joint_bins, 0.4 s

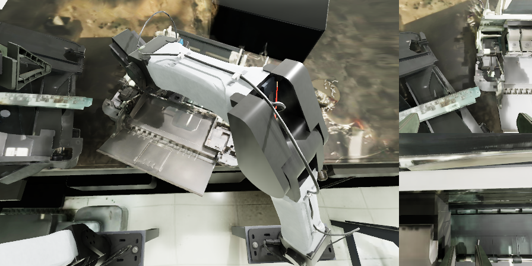R joints 43 127 105 -52 29 65, 414 47 77, 51 -19 -84, -42 -90 -5, 20. L joints 28 87 91 -68 30 45, 343 313 263, 57 -27 -77, -42 -91 1, 92. Camera 59 0 553, 40 -3 -92, -3 -100 2

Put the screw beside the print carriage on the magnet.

123 123 129 126 118 120 58 128 128 128 128 128 128 255
